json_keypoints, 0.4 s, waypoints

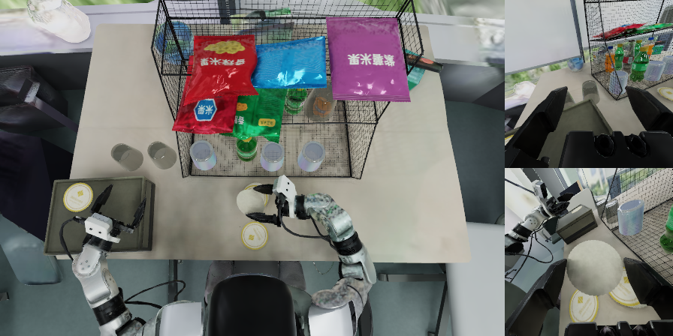R 243 -5 110, 13 95 -27, 87 -24 -43, 78. L 260 304 165, 93 -37 -8, -38 -92 -13, 81. Camera 136 -3 843, 26 0 -96, -3 -100 -1
{"right": {"points": [227.5, -119.3, 141.9, 200.3, 7.0, 130.9, 285.9, -16.5, 88.6]}, "left": {"points": [148.8, 348.3, 174.6, 240.7, 257.3, 158.8, 279.0, 350.1, 171.7]}}

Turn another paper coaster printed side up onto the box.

{"right": {"points": [237.2, -121.6, 136.1, 206.8, -5.3, 178.0, 268.7, 0.7, 119.5]}, "left": {"points": [151.8, 251.2, 157.0, 215.9, 138.1, 166.8, 270.0, 217.7, 200.5]}}
